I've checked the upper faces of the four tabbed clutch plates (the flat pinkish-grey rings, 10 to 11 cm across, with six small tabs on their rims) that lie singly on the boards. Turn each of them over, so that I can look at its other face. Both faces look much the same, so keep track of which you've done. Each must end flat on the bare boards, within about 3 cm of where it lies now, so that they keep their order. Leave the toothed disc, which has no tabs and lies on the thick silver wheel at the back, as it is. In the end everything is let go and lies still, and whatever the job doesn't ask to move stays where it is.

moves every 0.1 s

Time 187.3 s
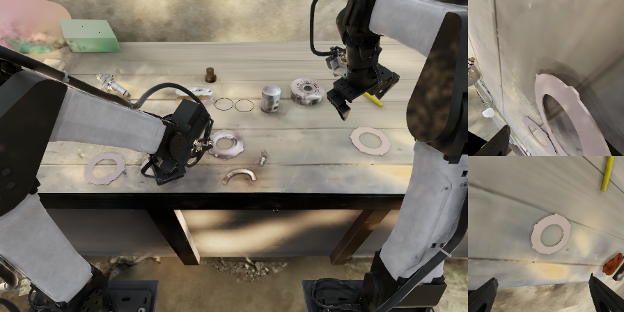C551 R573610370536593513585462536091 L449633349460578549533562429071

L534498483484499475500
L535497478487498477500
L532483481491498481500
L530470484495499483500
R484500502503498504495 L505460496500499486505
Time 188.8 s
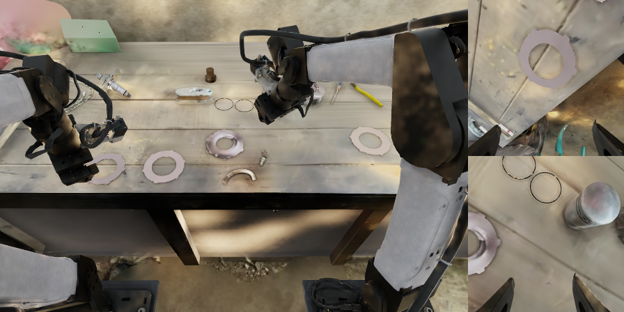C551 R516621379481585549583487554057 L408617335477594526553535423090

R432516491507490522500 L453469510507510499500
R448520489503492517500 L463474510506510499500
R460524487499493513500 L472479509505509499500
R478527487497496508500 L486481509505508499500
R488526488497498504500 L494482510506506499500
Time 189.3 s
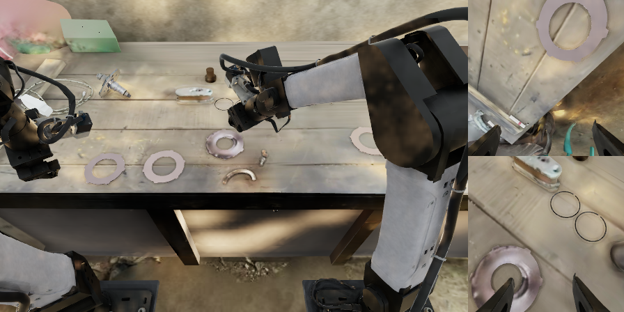C551 R499625379461575554579497561057 L395613335479594527550534420090

R495523489496499502500 L499483510506504500500
R497520490497499501500 L498484509506503500500
R497514491497499502500 L498484509506502500500
R497510491 L498484509506502500500
R497508491 L498484509506501500500
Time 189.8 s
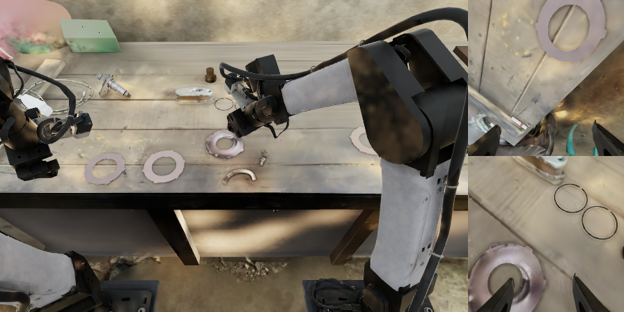C551 R498630378460575552579498562057 L395613335480594528548534419090

R498508492 L498484509506501500500
R498508492 L498484509506501500500
R498508492 L498484509506501500500
R498508492 L498484509506501500500
R498508492 L498487507505501500500
R498506493 L499491503504501500500
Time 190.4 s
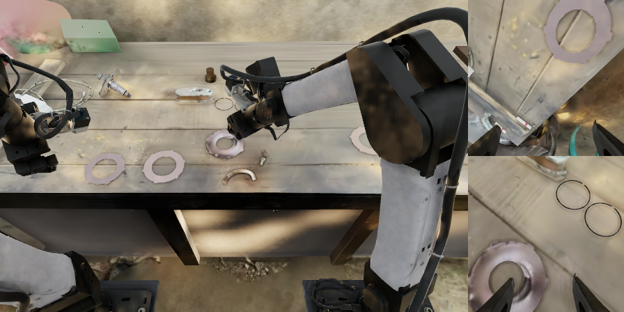C551 R498631377460576551579500562057 L395611337480593531547537420090

R498503495 L499494501
R498501498 L499494501
R499501499 L499494501
R499500499 L499494501
L499494501
L499494501
L499494500
L499495500
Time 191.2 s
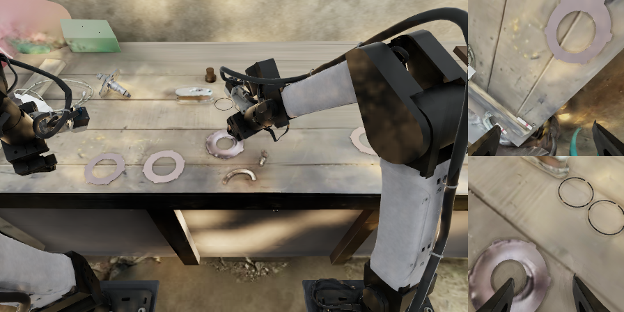C551 R498632377459576551578501562057 L395610337481593532547537420090

L499496501
L500498501
L500498501
L500498501
L500498501
L500498501
L500498501
L500498501
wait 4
R494507497
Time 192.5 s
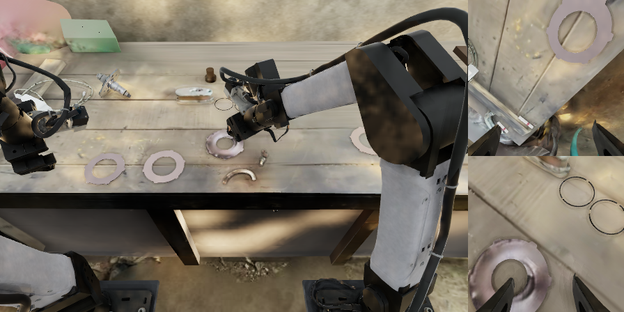C551 R498632376459576551578501562057 L395609337480592533547538420090

R489514494
R491519493
R499522495
R505518499499502498500
R506515501500502498500
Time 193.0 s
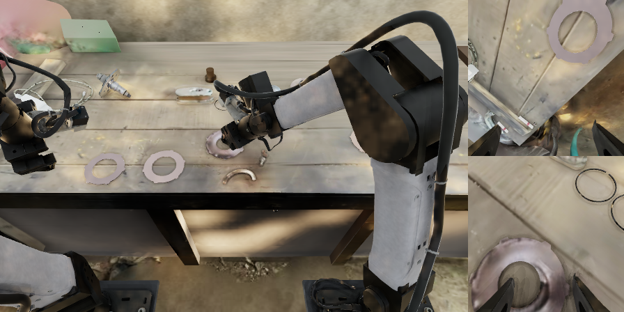C551 R494637374457575550577502564057 L395609337480592533547538420090

R506513500500502498500
R506513500500502498500
R507513499500502498500
R508515498499502497500
R508515498498502497500
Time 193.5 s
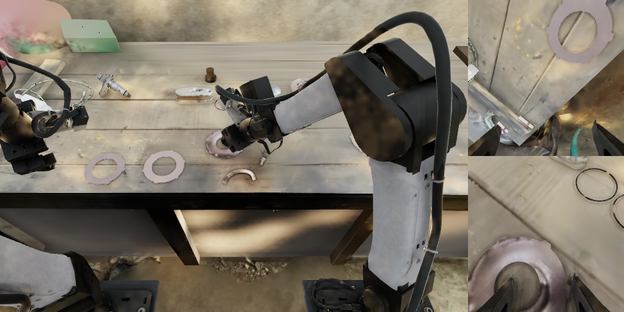C551 R494639374456573552577501564057 L395609337480592533547538420090

R508515497497502497500
R508515497497502496500
R508515497497502496500
R508515497497502496500
R508515497497502496500
R508515497497502496500
R508515497497502496500
R508515497497502497500
R508514497497502497494
R507512497497502497494
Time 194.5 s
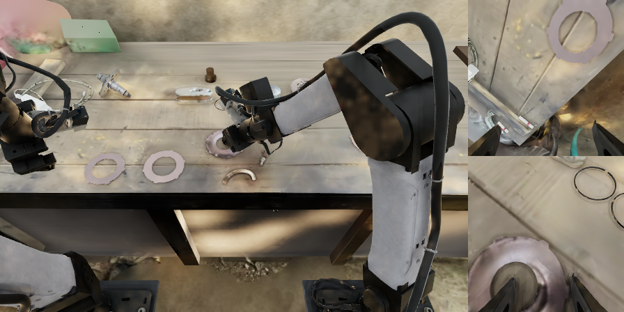C551 R494639375457573553578500563053 L395609337480592533547538420090

R506512496497501497488
R506512496497501498488
R506512496497501497488
R507512496497501497488
R507512496497501497488
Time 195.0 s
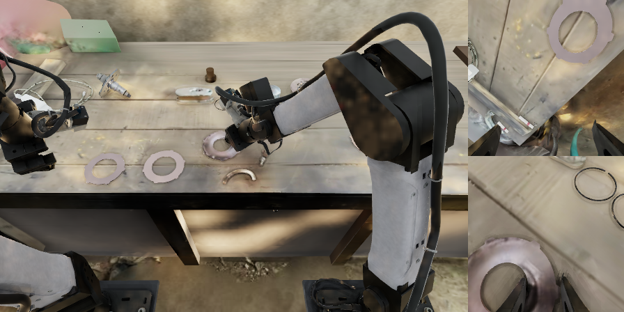C551 R494639375456573553578501563033 L395609337480592533547538420090

R507512496497501497488
R507512496497501497494
R507512496497501497494
R505494500497501497494
R504477503497501497504
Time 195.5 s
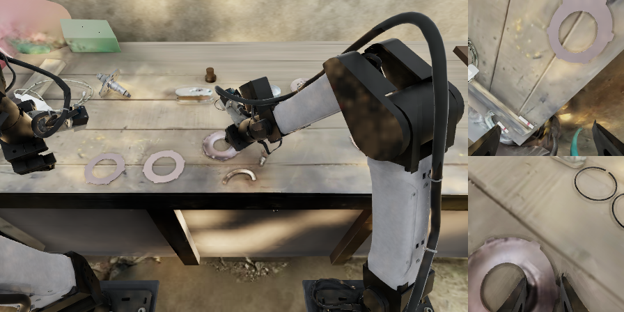C551 R494639375457575551578501563033 L395609337480592533547538420090

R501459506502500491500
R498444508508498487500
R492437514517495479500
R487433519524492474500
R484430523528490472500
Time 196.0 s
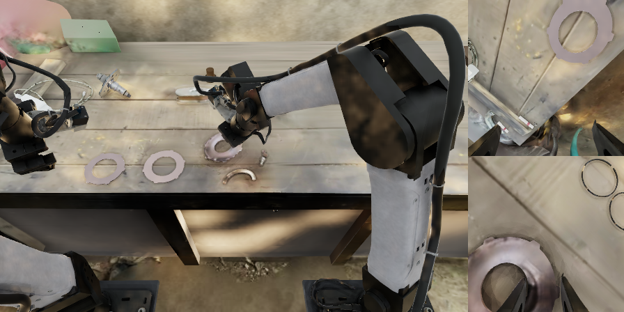C551 R493634371477584548572481567030 L395609337480592533547538420090

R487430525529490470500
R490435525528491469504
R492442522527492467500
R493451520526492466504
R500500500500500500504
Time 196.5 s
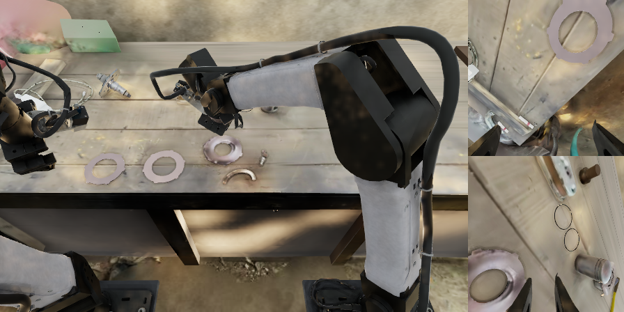C551 R488621375499574567547441566019 L395609337480592533547538420090

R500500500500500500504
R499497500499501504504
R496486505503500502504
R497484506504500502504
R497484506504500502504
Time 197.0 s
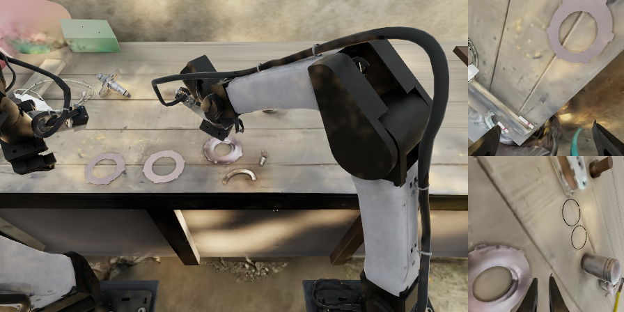C551 R489624374499576565547443567008 L395609337480592533547538420090

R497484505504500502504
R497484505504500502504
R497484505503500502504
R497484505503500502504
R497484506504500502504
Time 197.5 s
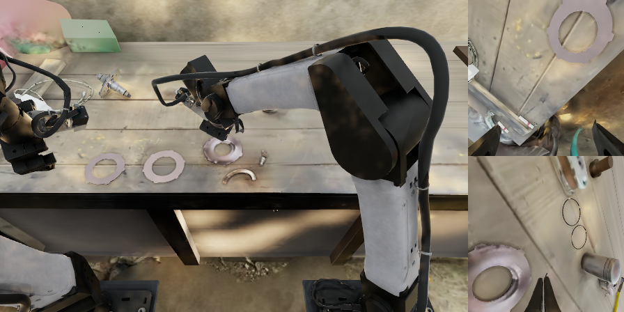C551 R489624374500576565547443567000 L395609337480592533547538420090

R496484506504500502500
R496484506504500502500
R497488504503500502500
R499496501501500501500
R500500500500500500500
hold
R498495502
R498490502
R497489503502500502500
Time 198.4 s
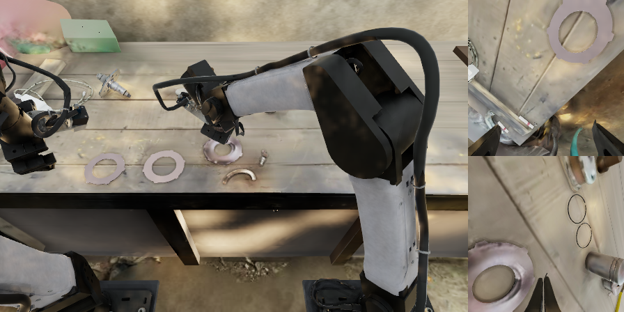C551 R490627374501577563546443569000 L395609337480592533547538420090

R497489503502500502500
R497489503502500502500
R497489503502500502500
R497488503502500502500
R497489503502500502500
R497488503502500503500
R497488503502500503500
R497488503503500503500
R497488503503500503500
R497488503502500502500
R497489503502500502500
R497488503503500503500
R497488503503500503500
R497488503503500503500
R497488503503500503500
R497488503502500503500
R497488503502500503500
R497488503503500503500
R497488503503500503500
R497488503503500503500
R497488503503500503500
R497488503502500503500
R498486502500501508530
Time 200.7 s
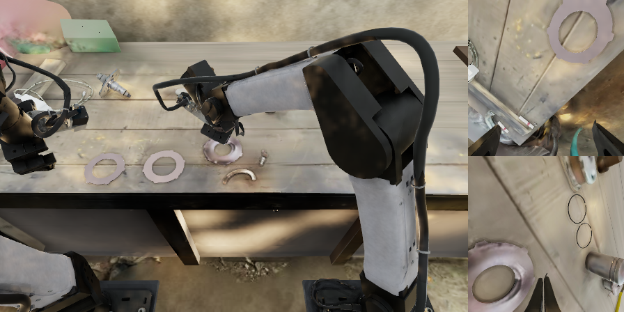C551 R490627374501577563546444569006 L395609337480592533547538420090

R499484501498503514530
R503483497495505523530
R507482495493507529515
R508485496491508534520
R504491495490508536513
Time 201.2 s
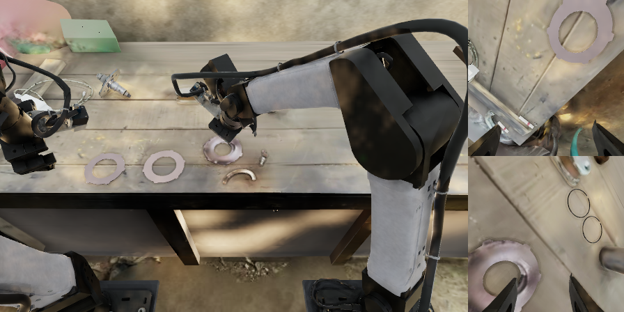C551 R493626372485580558564463567052 L395609337480592533547538420090

R501498493489506534506
R498501491489505532500
R496497492491504527500
R495493494493503523500
R494493497496501516500
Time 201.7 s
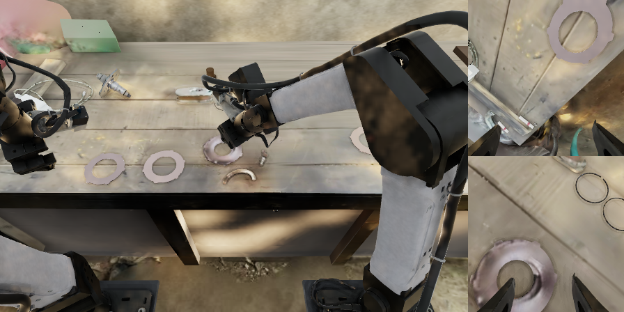C551 R494631370465579551577494564055 L395609337480592533547539420090

R495497499499500511500
R497498500500500507500
R499501500500500504500
hold
hold
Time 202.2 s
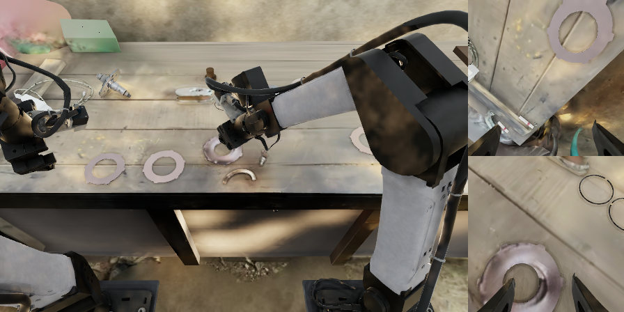C551 R492632370460576551578498563055 L395609337480592533547539420090

hold
hold
hold
hold
hold
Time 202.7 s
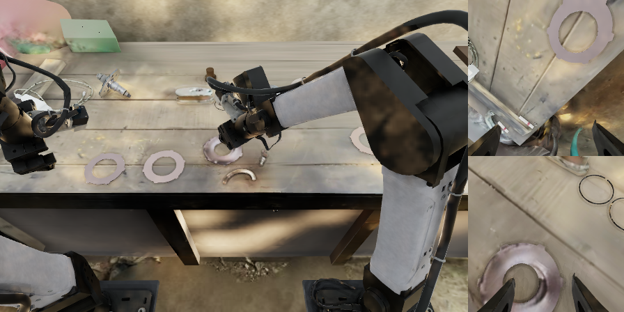C551 R493632370459576551577500563055 L395609337480592533547539420090

hold
hold
R503508500
R505515500
R505520498
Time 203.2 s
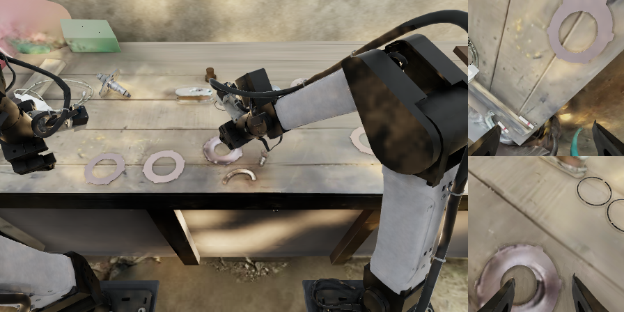C551 R493633371458574552578500563055 L395609337480592533547539420090

R504522497
R502521496
R502518497
R502516497
R503516496
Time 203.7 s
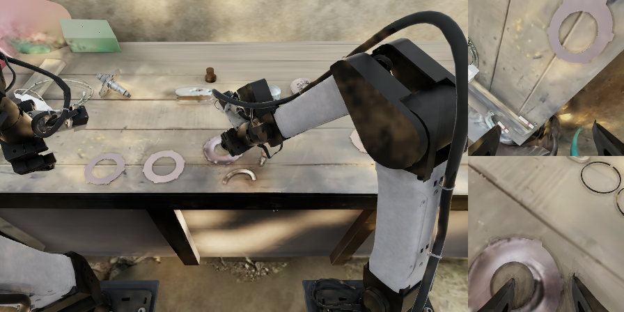C551 R494638370458575552578500563055 L395609337480592533547539420090

R503516496
R503516496
R502513497
R502512496498499498500
R503512496498499498500
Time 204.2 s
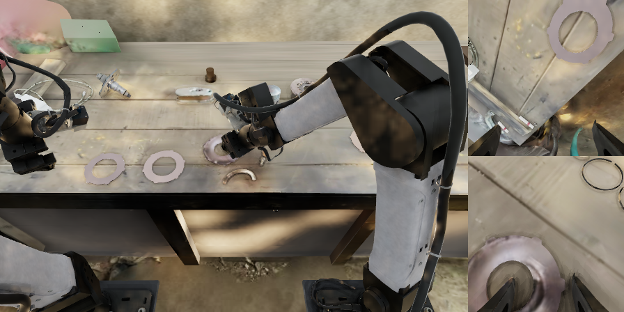C551 R494639370457574552578500563055 L395609337480592533547539420090

R503512496498499498500
R503513496497499497500
R503512496497499497500
R503512496497500497500
R502512496497500497500
R503512496497500497500
R503512496497499497500
R503512496497499497500
R503512496497499497500
R503512496497500497500
R502512496497500497500
R502512496497500497500
R503512496497500497500
R502512497497499497500
R502512496497499497500
R502512496497500497494
R502512496497500497494
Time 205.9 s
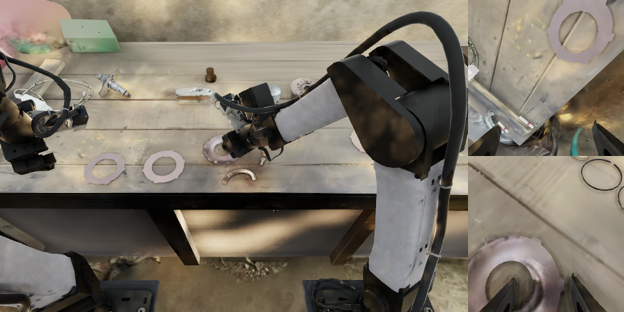C551 R494639370457573553578500563052 L395609337480592533547539420090

R502512496497499497488
R502512496497499497488
R502512496497499497488
R502512496497500497488
R502512496497500497488
